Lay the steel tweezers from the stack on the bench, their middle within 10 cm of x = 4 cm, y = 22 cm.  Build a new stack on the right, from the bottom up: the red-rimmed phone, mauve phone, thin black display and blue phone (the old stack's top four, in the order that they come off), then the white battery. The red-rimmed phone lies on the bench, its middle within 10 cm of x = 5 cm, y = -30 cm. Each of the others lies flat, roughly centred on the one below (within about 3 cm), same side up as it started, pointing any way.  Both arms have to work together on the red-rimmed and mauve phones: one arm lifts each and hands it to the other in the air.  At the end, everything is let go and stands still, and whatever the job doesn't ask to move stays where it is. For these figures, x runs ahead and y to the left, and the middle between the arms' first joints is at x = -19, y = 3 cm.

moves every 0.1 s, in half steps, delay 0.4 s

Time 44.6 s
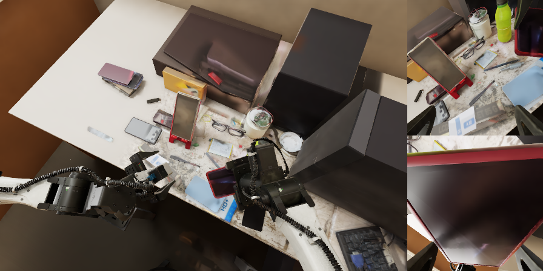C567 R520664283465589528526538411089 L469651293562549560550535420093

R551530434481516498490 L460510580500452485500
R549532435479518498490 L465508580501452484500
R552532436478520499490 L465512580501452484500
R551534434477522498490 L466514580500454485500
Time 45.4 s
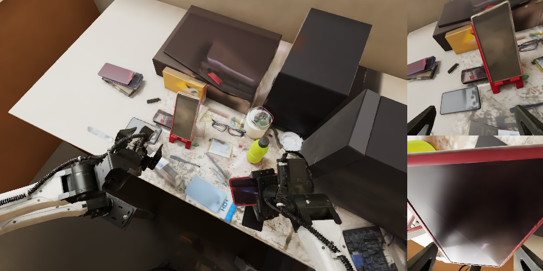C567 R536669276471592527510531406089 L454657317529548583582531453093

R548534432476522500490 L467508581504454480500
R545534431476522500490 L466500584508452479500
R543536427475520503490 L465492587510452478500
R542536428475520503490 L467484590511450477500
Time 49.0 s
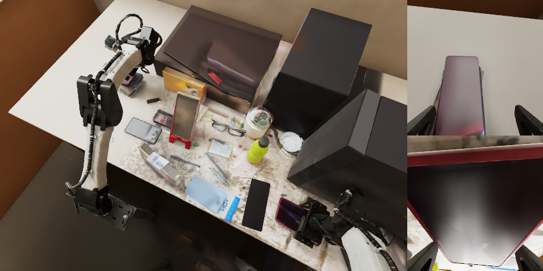C567 R576695255479596517453505412089 L412674408428559537540491591093

R490500489495498504490 L477534475483494510500
R493500494 L481530478483494510500
R497500497 L484524481486496509500
L492512488491498504500
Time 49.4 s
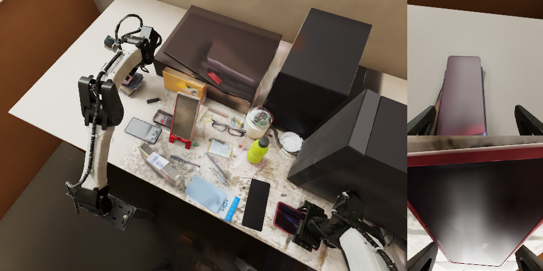C567 R575697253478597513454501411089 L411675407427559535539492592093

L497494495
L499490498
L501490502
L501490502
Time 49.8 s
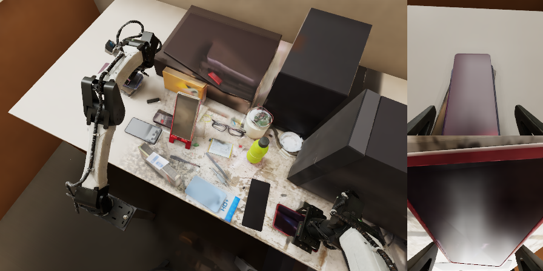C567 R574697251477597511455499411089 L409680405424558530537500593093

L502490504
L502490504
L502490504
L502492504
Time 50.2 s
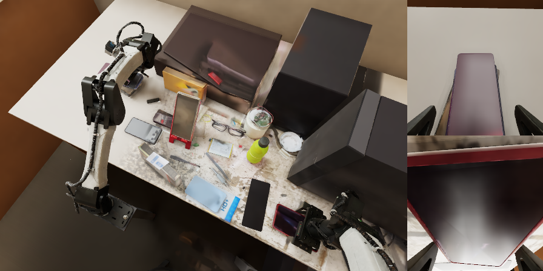C567 R574697251477597511455499411089 L408680404424558528536502593093

L502492504
L502492504
R500500500500500500514 L502506504
R500500500500500500505 L501518502
R500500500500500500505 L501524502
L500532500
L501530502
L502528504
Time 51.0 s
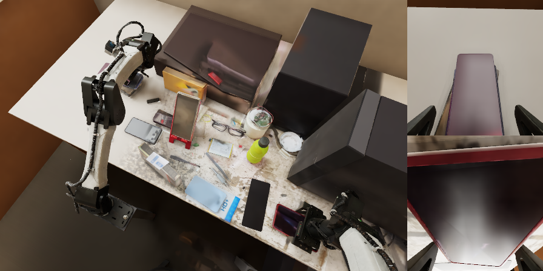C567 R574697251477597511455499411089 L408680404424558528536502593093

L501526506
L501526506
L501532502
L501528502
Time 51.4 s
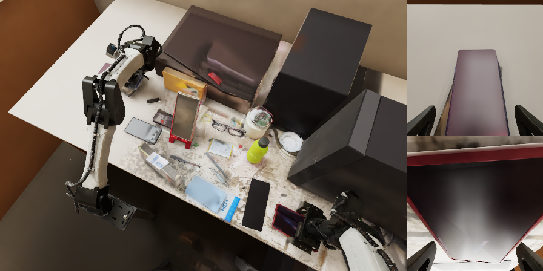C567 R574697251477597511455499411093 L408683403424558528536504593093

L501524502
L501518502
L501518502
L500518500
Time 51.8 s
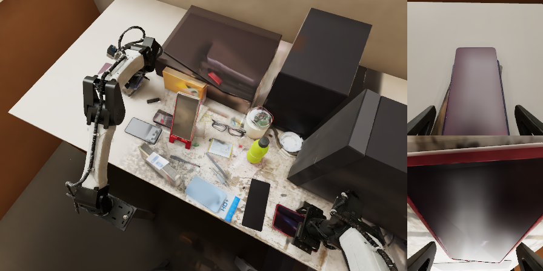C567 R574697251477597511455499411093 L408685403424558528536502593093

L500518500
L500516500
L501508502
L501506502
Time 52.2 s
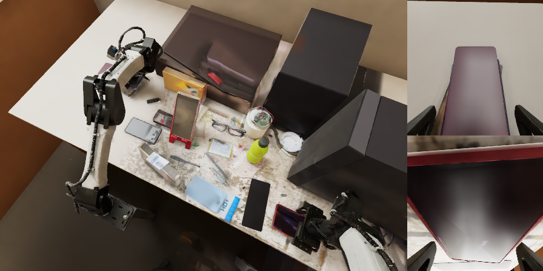C567 R574697251477597511455499411093 L408685404424558529536502593093

L500504500
L499504498
hold
hold
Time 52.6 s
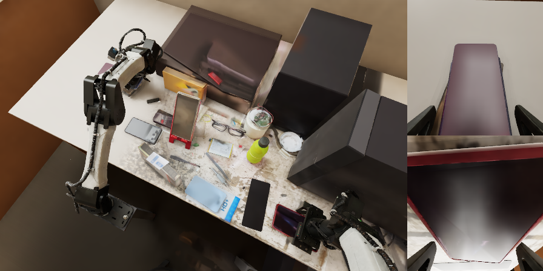C567 R574697251477597511455499411093 L408687404424558529536501593093

hold
hold
L502502499
L502504499
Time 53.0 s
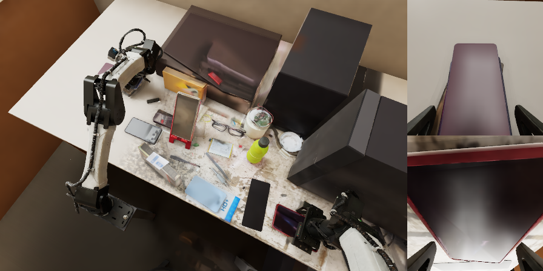C567 R574697251477597511455499411093 L408687404424558529536501593093

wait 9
L500504500
L500506500
L500504500500500500460
L503504501500500500460
L501502502500500500460
L501502502500500500460
L501502502500500500460
L501502502500500500460
hold
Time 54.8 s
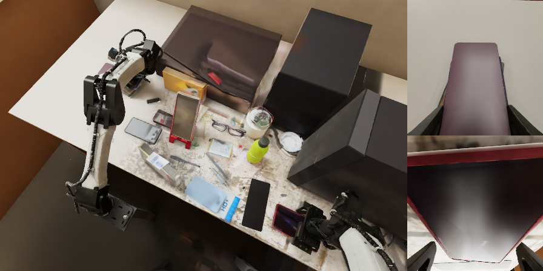C567 R574697251477597511455499411093 L408688404424558529536501593074

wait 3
R500484500 L502474490503504501490
R500470500 L502446477501506502490
R501468502 L503442472501506502490
R499458507504498498500 L514430458502518504490
R496452511506496495500 L524416447505528506490
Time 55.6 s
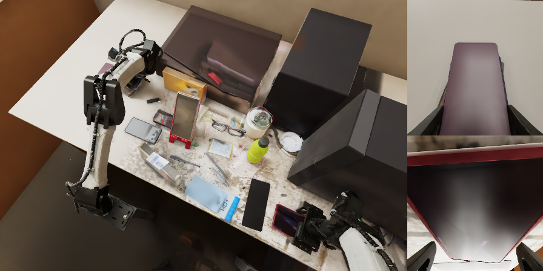C567 R574697251477597511455499411093 L408688404424558529536501593074

R488444517509492496500 L536406435506540508490
R479438521513490494500 L550396446514546507490
R472438526513486494500 L557394456520548506490
R465440525514486496500 L556394459522548505490
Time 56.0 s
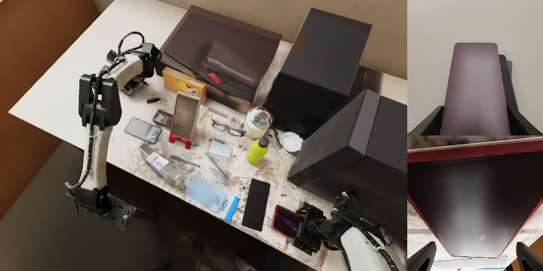C567 R573695250475596508455496411093 L407687398424558529539505592074

R466440527514486496500 L552400456522548505490
R464440528514488498500 L551406452520550506490
R464440528514490498500 L552410450520550506490
R462438528514490498500 L554410451520550506490
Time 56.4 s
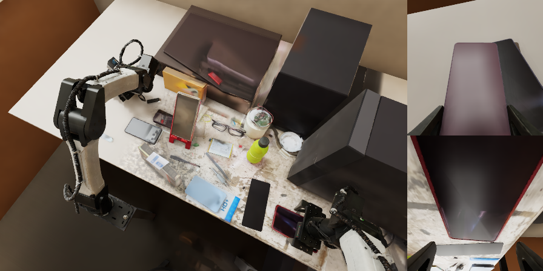C567 R570689252476597509461499408093 L412681383429557541557512581074

R462438528514490498500 L553412449522550505490
R462438528515490500500 L554416446521550503490
R463438526515490500500 L553420443520550504490
R462438527515490500500 L555422442520552504490
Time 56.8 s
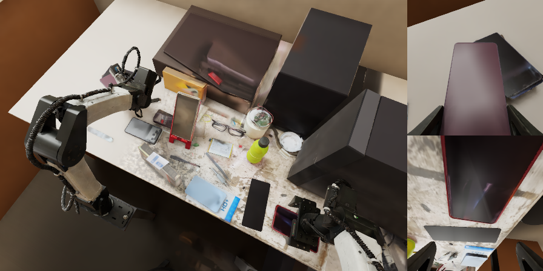C567 R564683254476597510471503404093 L417675372439555557574514566074

R462438527515490500500 L556426439517552503490
R460438527518490501500 L555430437517552503490
R459438526518490501500 L556436436516552501490
R459436526518488501500 L557442432514554502490
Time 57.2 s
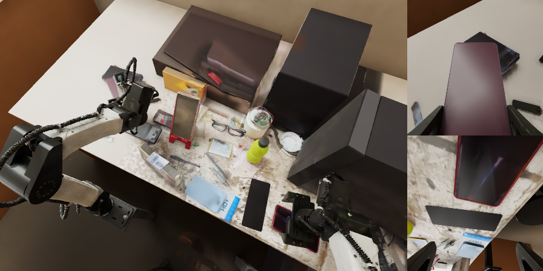C567 R558677257476597511480506402093 L424668361453552571587516546074

R458436528518488501500 L556448430512554503490
R460436527519488502500 L556454426511554504490
R459438526519488502500 L552464421508554507490
R459438526519488502500 L550474417504556509490
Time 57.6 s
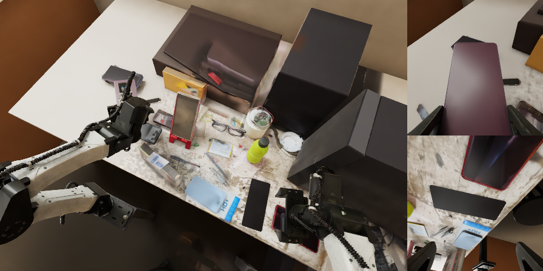C567 R552671260476596513489510401093 L431662350471549582596519522074

R455436527520486504500 L549478416502556510490
R455436527520486504500 L549482416502556510490
R455438527520484504500 L551488415502556510490
R455440525518484505500 L548494414502554510490
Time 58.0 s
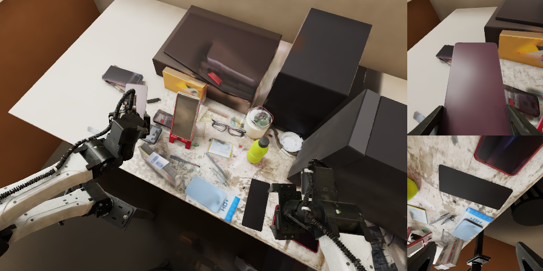C567 R546665262475596515498515401093 L439656338493545589598521497074

R455442525518484505500 L546496415501554511490
R454446528516482506500 L547496416502554510490
R454448528516482506500 L547496416502554508490
R454450528516480506500 L548494418503554505490
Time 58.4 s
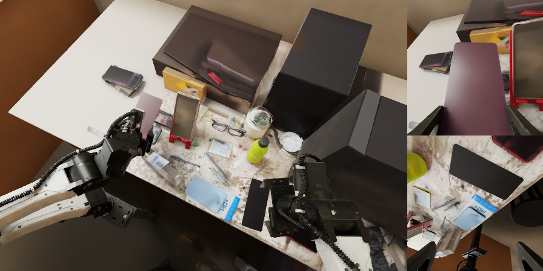C567 R541659265474595518507520402093 L446654327513545588593526473074

R451448527516478506500 L550494417503554505490
R451448527518478505500 L551490419502552504490
R447452529516480506500 L553490418501552502490
R446456527516482506500 L553488420500552500490
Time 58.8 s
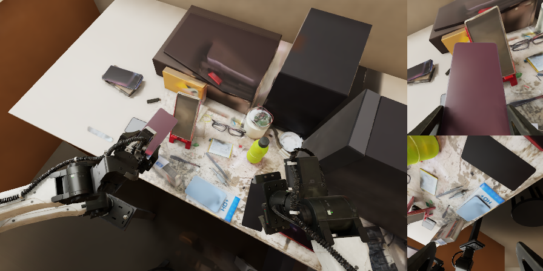C567 R534652268471594520516526405093 L456655313536549580577533445074

R443460529514484507500 L560482424499550498490
R441464530513488505500 L567482425499548498490
R439472530511494506500 L579476428499538494490
R439478530511498506500 L590464432498530486490
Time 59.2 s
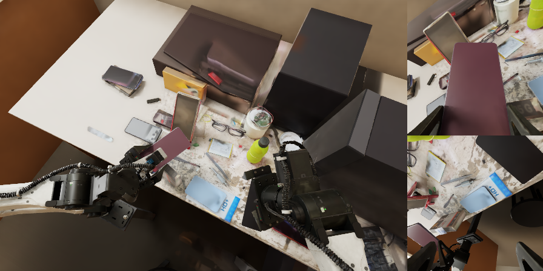C567 R527647270468592521526530408093 L463657300552553567556538426074

R441480534511504504500 L599452439498524477490
R448484540511506506500 L604442448496514469490
R455486545515508504500 L600436454496508467490
R465490547518508505500 L594432461495502465490
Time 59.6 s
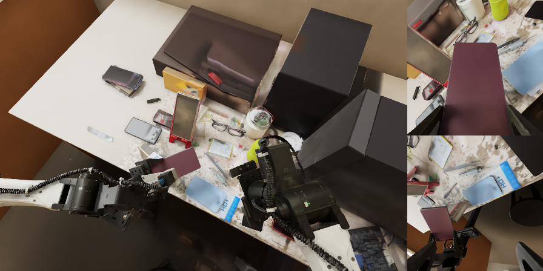C567 R519645272466592519534531411093 L470662290558560554534543416074

R468488546518508505500 L581432469494498463490
R475486542518508505500 L561434480494496463490
R477494541515508504500 L549438486495496465490
R477500541515506504500 L543438489496494467490
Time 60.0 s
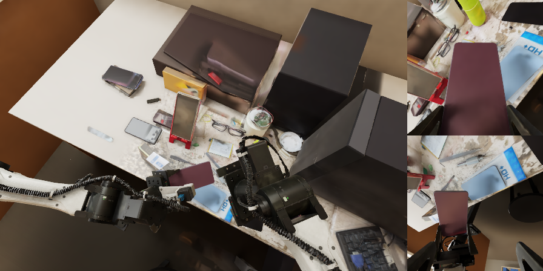C567 R512647272465592516535528411093 L482664282560563549523545414074

R476504540515506504500 L542440487496496469490
R481504535514506502500 L537440489495496469490
R482504533514506502500 L532440492495496469490
R485504534512506503500 L528440494495496469490
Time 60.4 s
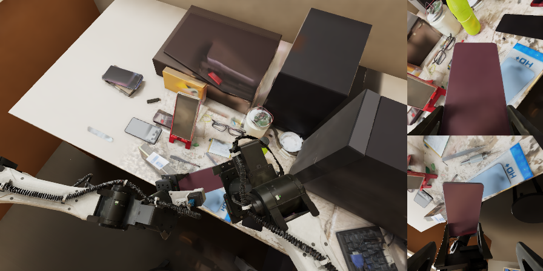C567 R509648274465592517534530411093 L488664279562562548524544413074

R483508534512504503500 L525442493495496469490
R483510534512504503500 L525444493495496471490
R484508532512504503500 L526444495495496471490
R485500529512504503500 L523448494496496473490
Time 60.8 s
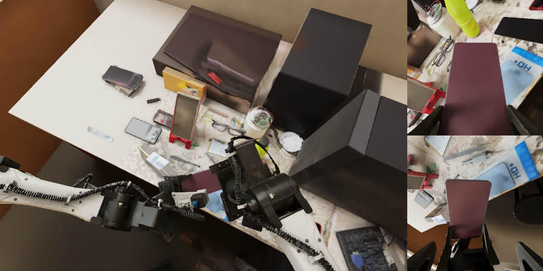C567 R508649275465592518534531411093 L490663279562562548524544413074

R487496530512504503500 L516458497496498478490
R487492528512504503500 L508472498498498486490
R488494527512506503500 L503482501498500492490
R488492527512506503500 L500494500
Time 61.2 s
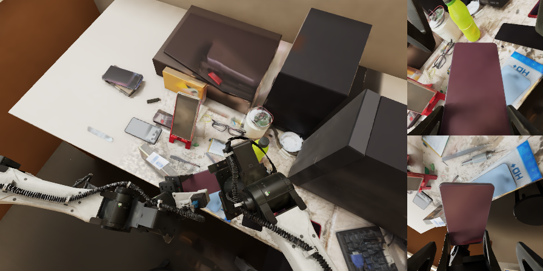C567 R507652276465592518534530411093 L491662278564560548526543413074

R488492527512504503500
R491492524512504503500
R495494518508502503500
R496498511
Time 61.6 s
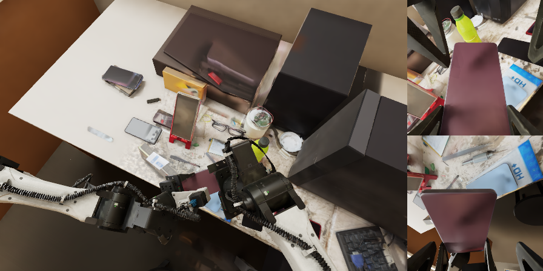C567 R507652276465592518534530411093 L493656278568554549531539413074

R498498505
hold
hold
L500504500
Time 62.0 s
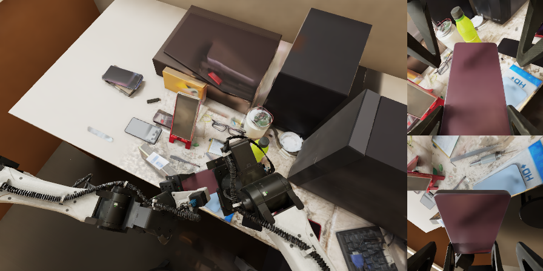C567 R506651279464591523532535412093 L493656278569554549531538413074

L500504500
R496510502501500502500
R494516505500502504500
R490522507 L500504500
R490512507 L499504498
R488510508
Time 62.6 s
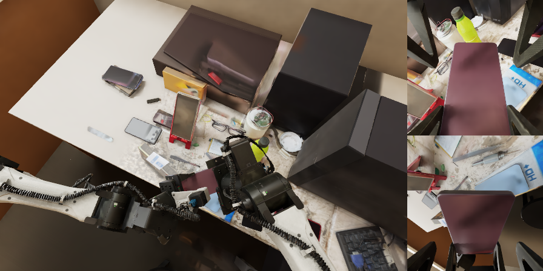C567 R505651280464590524532536412093 L493656278569554549531538413074

R487510506
R488512503
R488514503
R488514503
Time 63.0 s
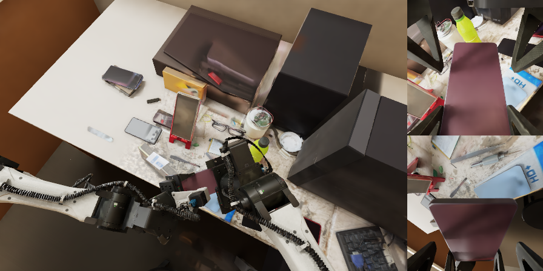C567 R505654280464590524530536412093 L493656278569554549531538413074

R490510502
R494504501
R496500500
hold
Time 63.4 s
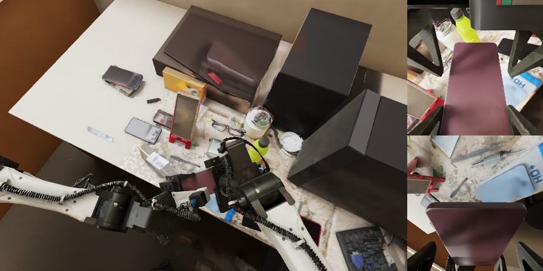C567 R504656281463590524530536412093 L493656278569554548531538413074

hold
hold
R497500499501500502460
R497500499501498502460
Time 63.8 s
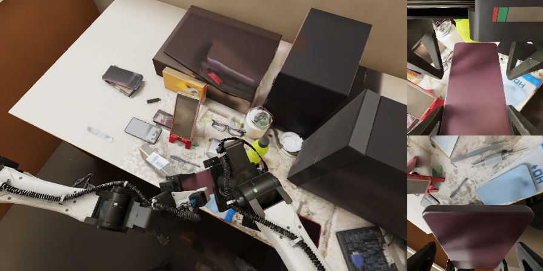C567 R503657281463590524530536412093 L493656278569554548531538413074

R497498499501498502460
R497498499501498502460
R497498499501498502460
R497498499501500502460
hold
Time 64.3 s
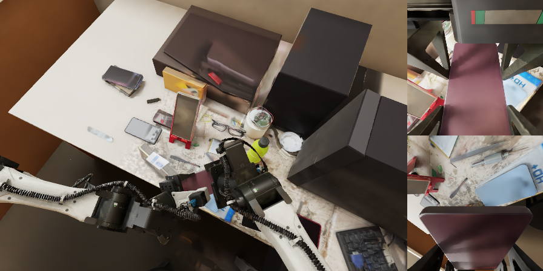C567 R503658281463590524530536412074 L493656278569554548531538413074

hold
hold
hold
hold
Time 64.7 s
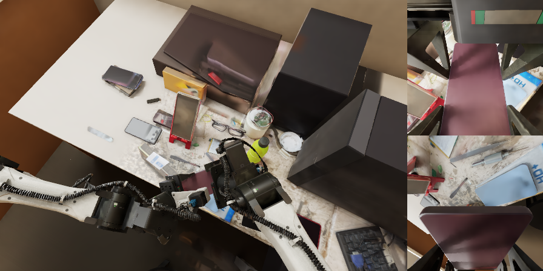C567 R503658281463590524530536412074 L493656278569554549531538413074

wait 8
L500500500500500500522
L500500500500500500522
L500500500500500500520
R502492504
R503492505 L498504501
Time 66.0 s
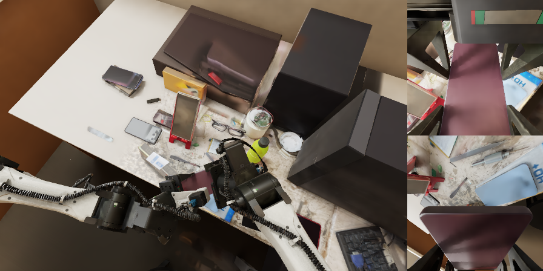C567 R503658281463590524530536412074 L493656278568554548531538413074

R503492505 L498504501
R508504512 L483494492
R513514518 L469484486
R520524519 L445478495
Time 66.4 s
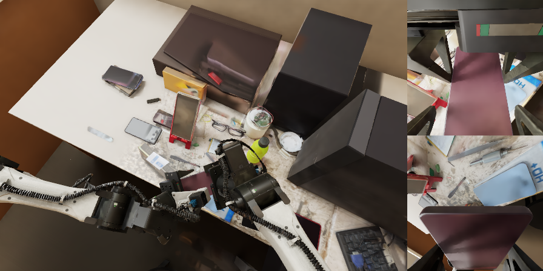C567 R503659281463590523530536412074 L493656278569554548531538413093

R528534518 L423476516501494502500
R542532505 L410484539501488502500
R548522495501494502490 L402502550503486505500
R552510485501492502490 L401528563503480512500
R553496477504492505490 L406540572505474515500
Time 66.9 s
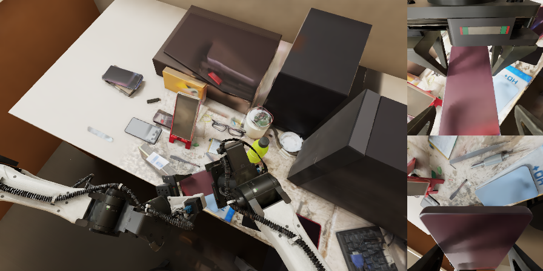C567 R504660282463590525529536411074 L490653274572553545528537411093

R551492472504494505490 L416546585502464514500
R552498465499496503490 L424546588501458511500
R551506463496500502490 L430546592500452509500
R552514460492502502490 L434544590498448505500
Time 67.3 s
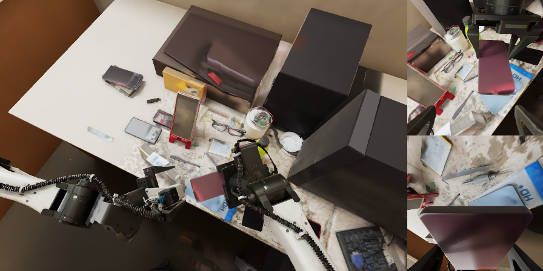C567 R513665282465591524527534410074 L479647279574549546533533412093

R554520455487506500490 L436540589498446501500
R552522456485510500490 L437538589497446499500
R551524454483512501490 L440532589497446495500
R552526451483514501490 L446524589498446490500
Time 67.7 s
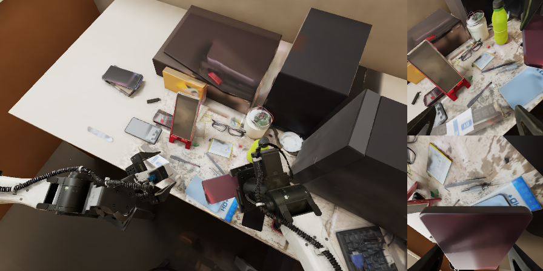C567 R522664279465589528524537410074 L470650292564549559549533419093

R552526451480516500490 L449522585499448487500
R550526450481516502490 L454522581498450486500
R550526450481516502490 L456526580496452486500
R552528450480516500490 L458528581496452486500
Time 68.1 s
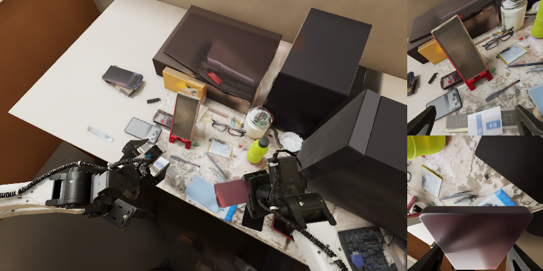C567 R531666275468591527516533407074 L462655305547550573568532434093

R550528450481516502490 L459528578496452486500
R549528449481516502490 L461526578497454484500
R551530448479516503490 L459526578499454483500
R548528447479516503490 L457522579498452481500
